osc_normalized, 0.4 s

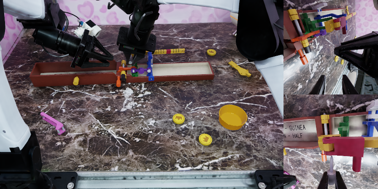R 341 86 108, 14 26 -95, -5 -96 -27, 10. L 325 153 124, 2 -87 -50, -16 -50 85, 27. Camera -219 45 540, 70 1 -72, 0 -100 -2

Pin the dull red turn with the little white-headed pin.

[-0.001, 0.003, 0.005, 0.000, 0.000, 0.000, 0.93, 0.000, 0.000, 0.000, 0.000, 0.000, 0.000, 0.44]
